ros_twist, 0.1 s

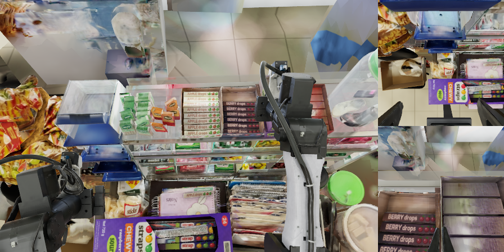R 506 -233 486, 71 0 -70, 0 -100 0, 2. L 274 255 449, 44 1 -90, 0 -100 -1, 92. Camera 140 -11 1132, 41 -1 -91, -3 -100 -1

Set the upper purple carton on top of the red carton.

right_twist: {linear: {x: 0.000, y: 0.000, z: 0.000}, angular: {x: 0.00, y: 0.00, z: 0.00}}
right_gripper: {position: 0.000}
left_twist: {linear: {x: 0.000, y: 0.000, z: 0.000}, angular: {x: 0.00, y: 0.00, z: 0.00}}
left_gripper: {position: 0.092}
